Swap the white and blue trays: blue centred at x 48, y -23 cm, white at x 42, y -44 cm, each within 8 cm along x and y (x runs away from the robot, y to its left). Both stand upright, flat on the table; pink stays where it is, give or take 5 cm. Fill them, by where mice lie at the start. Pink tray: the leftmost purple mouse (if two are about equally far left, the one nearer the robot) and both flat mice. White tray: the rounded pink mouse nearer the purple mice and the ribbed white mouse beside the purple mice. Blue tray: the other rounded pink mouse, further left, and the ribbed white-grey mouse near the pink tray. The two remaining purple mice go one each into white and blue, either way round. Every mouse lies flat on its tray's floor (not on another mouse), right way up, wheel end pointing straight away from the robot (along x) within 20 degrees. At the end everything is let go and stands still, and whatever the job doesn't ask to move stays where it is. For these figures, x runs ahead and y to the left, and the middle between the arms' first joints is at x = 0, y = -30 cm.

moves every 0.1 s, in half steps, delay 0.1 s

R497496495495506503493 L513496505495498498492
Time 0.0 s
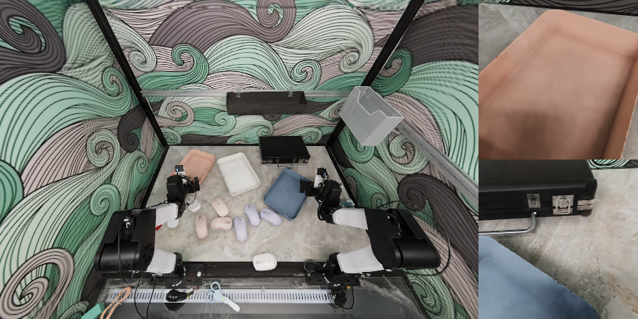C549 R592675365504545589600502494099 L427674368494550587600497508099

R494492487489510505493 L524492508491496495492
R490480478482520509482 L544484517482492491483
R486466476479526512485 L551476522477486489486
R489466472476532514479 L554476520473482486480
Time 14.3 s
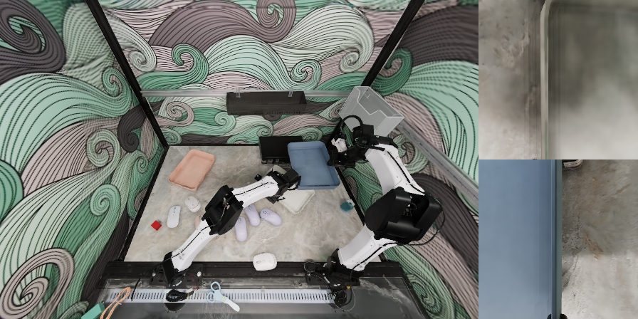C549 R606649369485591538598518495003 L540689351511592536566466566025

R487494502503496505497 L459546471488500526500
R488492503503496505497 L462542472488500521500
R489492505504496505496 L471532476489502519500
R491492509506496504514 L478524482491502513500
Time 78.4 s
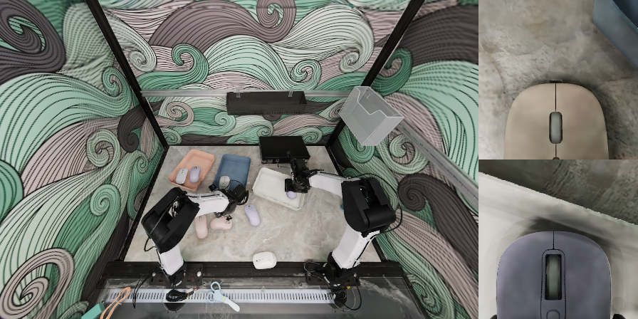C549 R573695362503596529599500489066 L470696338474588539582499558055

R498394510 L504386503
R495380513510500502500 L499384507
R495388507510500502500 L492400506499502498500
R490416489505496502500 L479426508496506502500
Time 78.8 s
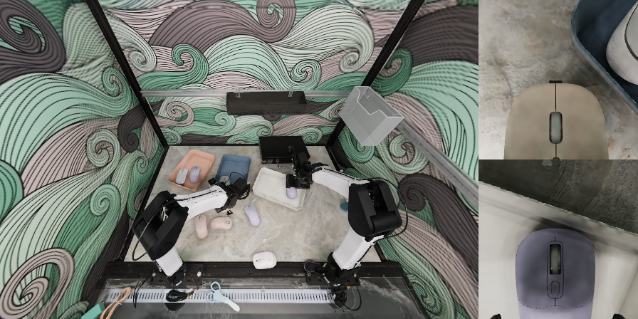C549 R572684363503596529599501489066 L472683340475588541582497557055

R483436479504494500500 L470438517495508503500
R468446471509488500500 L463440538498514501500
R455448466513484500500 L461438557502518499500
R449458460516484501506 L459446571504522498500
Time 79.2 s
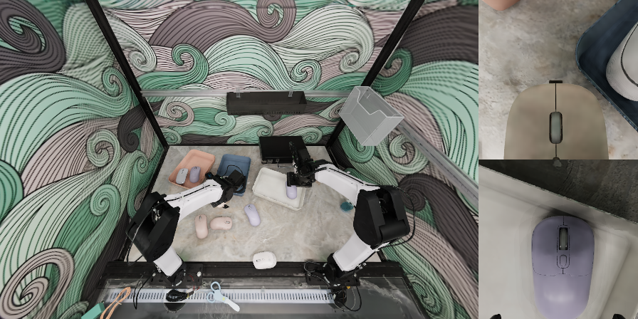C549 R571678360502596529600501491066 L468678343474589538583500556055

R450470457516484501506 L462452578505524496500
R452480461516486501506 L468458585506526495500
R452482465518488500500 L470462590506528495500
R452480470521488501500 L473470591507530497500
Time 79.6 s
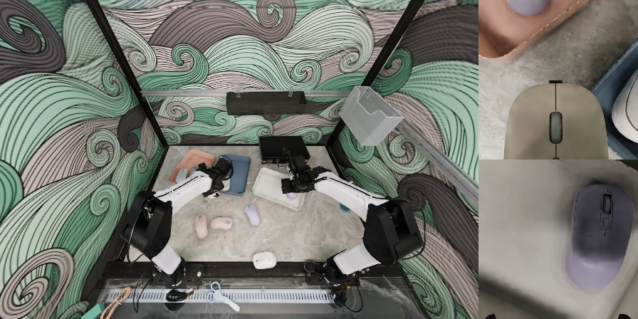C549 R562676352498595532600501503072 L458674352476589538586502551055

R451480473521490503500 L472476594507530497500
R452478474524490504505 L471478592507530497500
R450480475524492504505 L471474596509528496500
R449480473523492507506 L469474597509528496500
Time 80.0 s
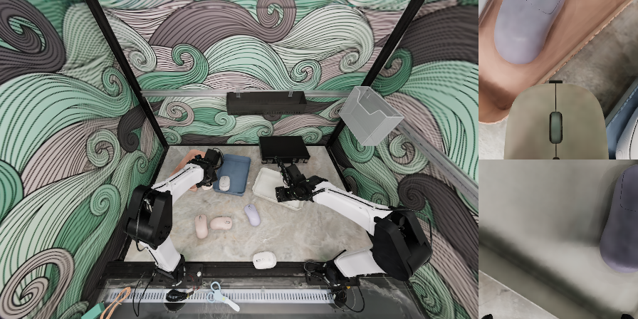C549 R553677343494593536599500514077 L450674366481590539592502540055

R448478476523492507500 L469474597509528496500
R450478475523492507500 L469476597509528496500
R450478475524492508500 L468478595509528496500
R449480473522492509500 L468478595512528497500
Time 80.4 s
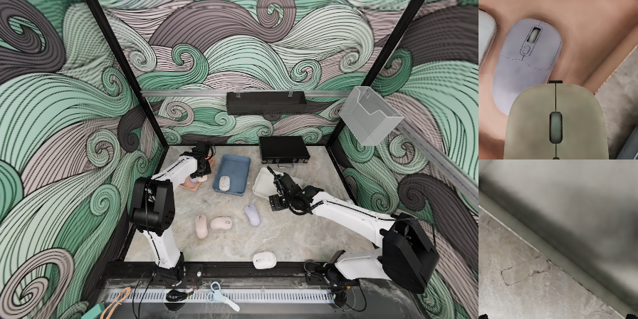C549 R545677336490591540597500524081 L443674379486591540595501531055

R450480475522492509500 L468478595512528497500
R448478476522492509500 L467480596512528497500
R448480474522494509500 L467480596512528497500
R448478474521494512500 L465482593510528497500
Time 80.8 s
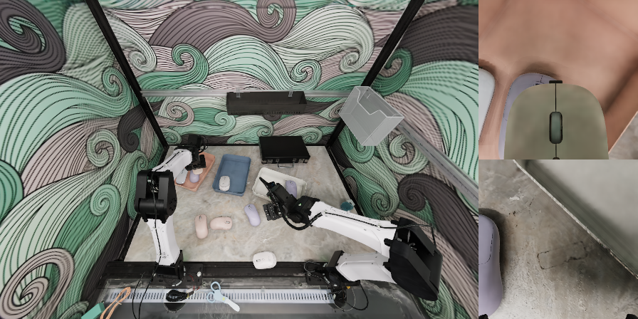C549 R537678329485589544594500533081 L436676392491591541598500521055

R448478474521494512500 L463484589509526496500
R451478477520494513500 L466486581507526497500
R455476482520496513500 L471486569507524497500
R461476488518498514500 L478486555505520497500
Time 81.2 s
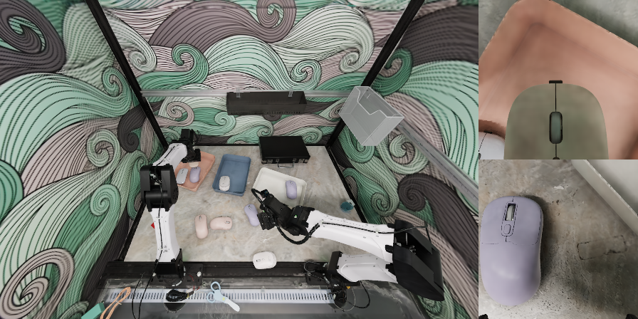C549 R529679322480586546591499541081 L429677405496590543599499511055

R473476500515502513500 L492482537505516497500
R479476502515504513500 L495480531505514497500
R480478501514504511500 L494480529505512497500
R479480497513502509500 L490480534507510497500
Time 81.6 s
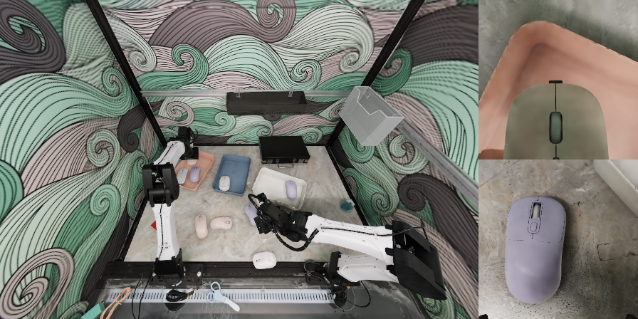C549 R525679320477585548590500544081 L426678410498590543600500505055

R479478499512502510500 L486480531507508497500
R481478502512504510500 L488482526507508497500
R483480502512504510500 L491480527507508497500
R483482502511502508500 L493480528507508497500
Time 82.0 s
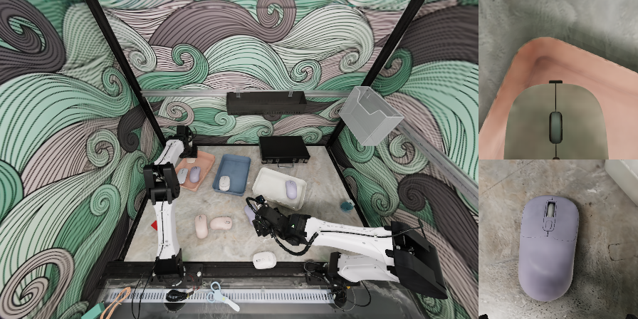C549 R523679317475583549589500546081 L424679413500590543600499502055

R485484501509502509500 L492478529507506497500
R488484503509504509500 L494480521507506497500
R490486507508504507500 L496478515507504497500
R493484508508504507500 L499478512507504497500
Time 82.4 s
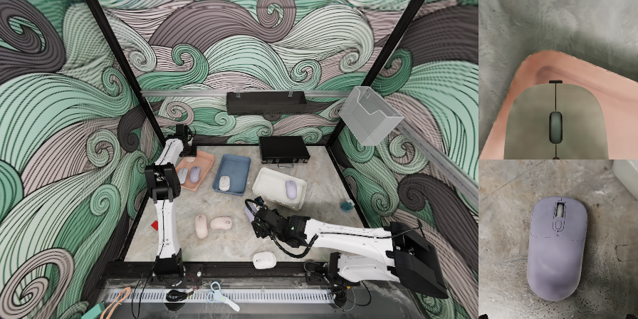C549 R521678316473583550588500547081 L423679416501590543600499500055

R493484508508506507500 L500476513507502497500
R493484508508506507500 L500476513508502498500
R493484508508506507500 L499476516508502498500
R495486507507504505500 L500480513508502498500
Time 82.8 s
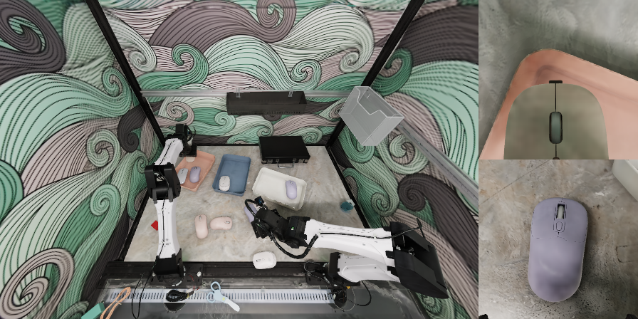C549 R521678317473582551589500546081 L423679416501590543600499499055

R496488506504502505500 L498484510506502499500
R497492504 L498492505
R498494501 L500494504
R500494500 L500494504
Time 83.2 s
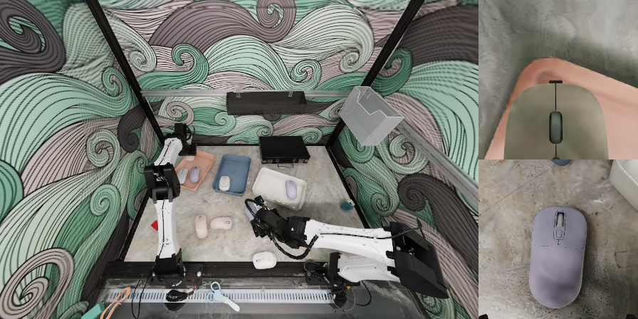C549 R520677317473580553589501545081 L423677417502590544600498498055

L500494504
L500494504
L500494504
L501496502
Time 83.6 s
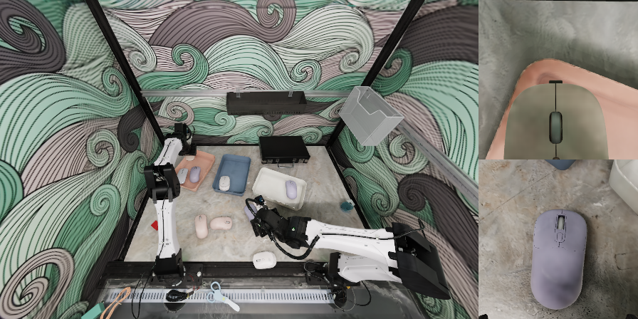C549 R520676318472580554589501545081 L423677417502589545600498498055

hold
hold
hold
hold
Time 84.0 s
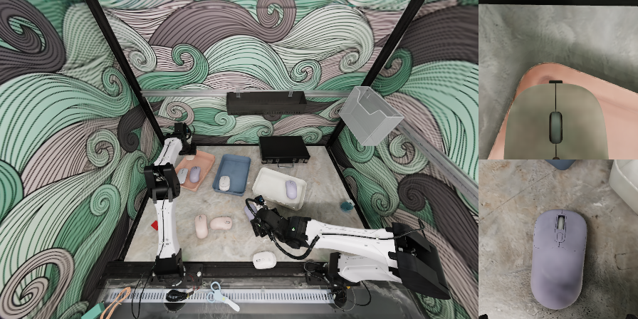C549 R520676318472580554589501545081 L423677418502589546600498498055

hold
R493516517499504498500 L498518501
R484530535499508498500 L497536504499498498500
R475546545499512498500 L497554504
R470548552500514500500 L497566504
R466538543505510506500 L496568502
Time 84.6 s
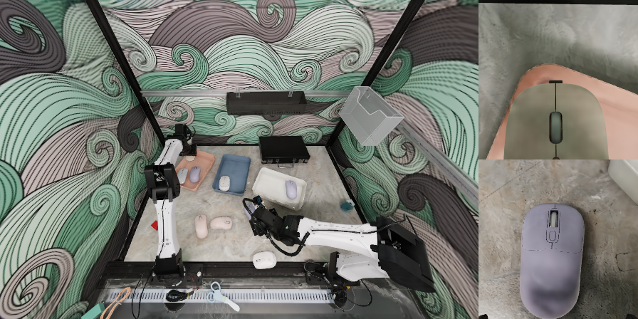C549 R520683320477582552591498542081 L423680418502589546600498498055

R468530535507508510500 L497564504
R476526527507508510500 L496560502
R485518520505506506500 L496546502
R494522514504506505500 L497542499
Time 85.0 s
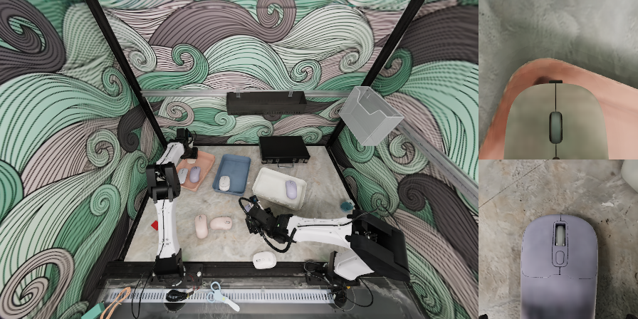C549 R516689324477581554592500540081 L423686418502589546600498498055

R499524512504504503500 L496540497
R501528511 L497542495
R500530509 L497544495
R498526510 L497544495
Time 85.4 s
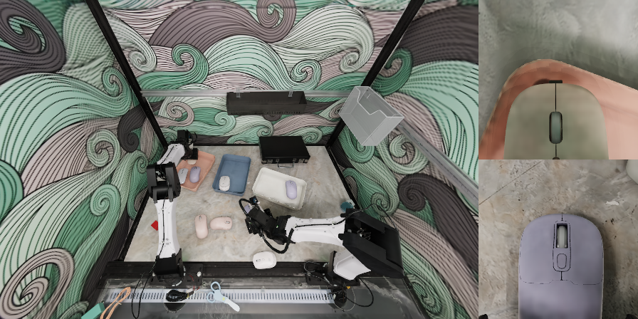C549 R516692324476580554592500540081 L423688419502588547600498498055

R498526510 L497544495
R500524509 L498544492495498498500
R502520508 L498540492495498498500
R502514508 L498536492495498498500
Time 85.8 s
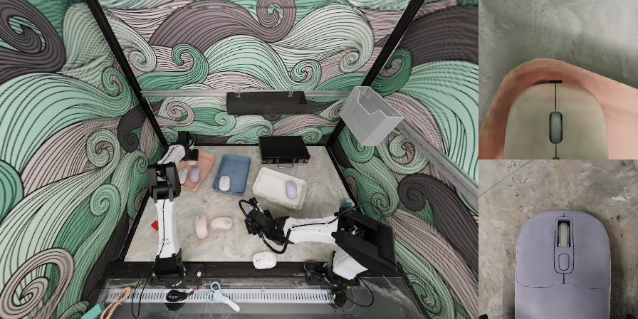C549 R516694324476580555592501540081 L423691419502588548600498498055

R502510508500504500495 L497530493495498498514
R502512508499504498495 L497530493495498498509
R503512507499504498489 L497530490495498498500
R503512507499504498489 L497532488492498497500
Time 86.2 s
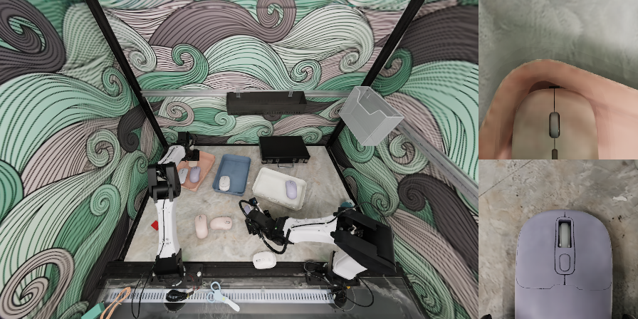C549 R516695324476580555592501540075 L423691420502587549600498498065

R501506506500504500489 L498530487492498497500
R498500505501502502489 L498522492495498498500
R497498504503502501489 L501512493
R497498504503502501489 L502504495
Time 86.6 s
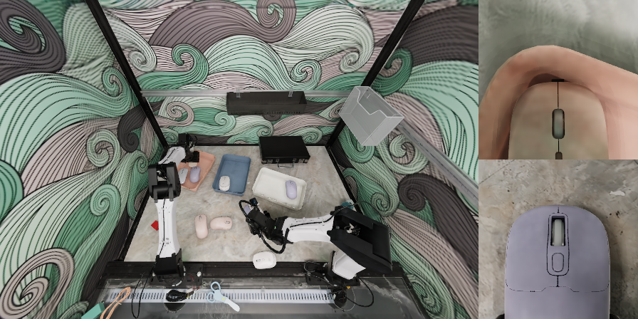C549 R516696325477580555592500538059 L422695419502589546600498499064

R499498503500500500489
R498498501500500500495
R498498501500500500495 L501496502
R498498501500500500495 L501496502
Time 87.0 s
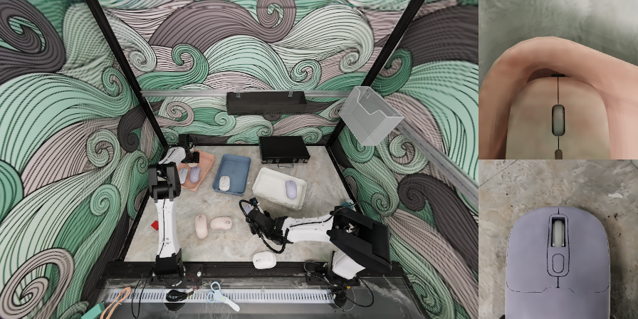C549 R516696325477580555593500538056 L422695418503589546600497499064

R498498501500500500505 L501496502
L501496502
L501496502
L501496502
L500496500
R499482498 L501472502
R499464498 L501446502
R500434500 L501412502
R498406501 L501386502
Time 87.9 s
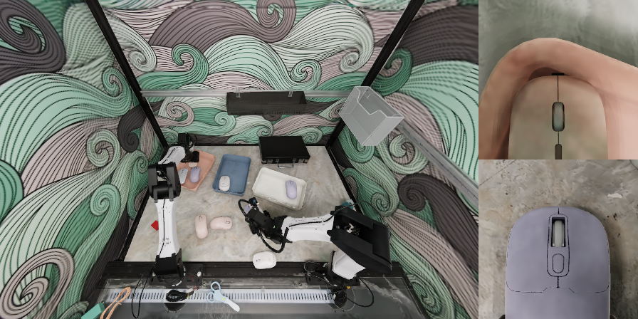C549 R516696325478581555593499538056 L422694418503589545600497499064

R500408500 L504390489500506500500
R504430498 L509402478500510500500
R512458497 L518426449497520499500
R514466497 L525428432498530501500
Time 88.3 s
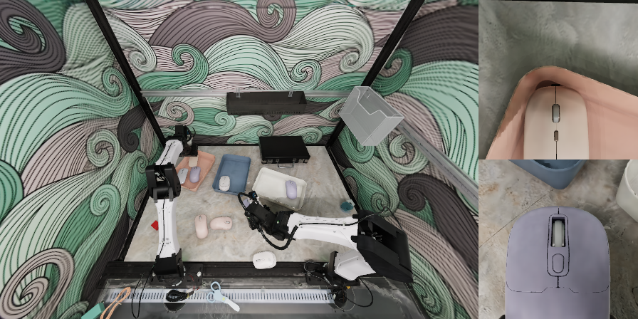C549 R514682326476579556593502538056 L423681418504589545600497498064

R509460505499502498500 L530436421503538501500
R501450511501504502500 L531442423508542503500
R495450518502506504500 L533456426512542501505
R495454522502508504500 L532466433513544500505
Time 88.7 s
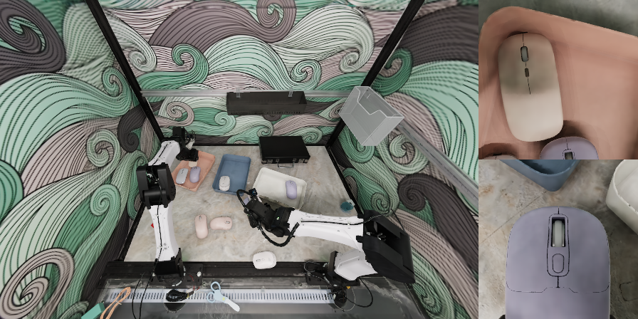C549 R515678327479581555593500537056 L428677404512591539598495482065

R494460534501512502500 L532468438516544501505
R492466544500514500500 L534468437516544501500
R490476552499516498500 L533468435516546501500
R490488554498518496500 L535466434515546499500
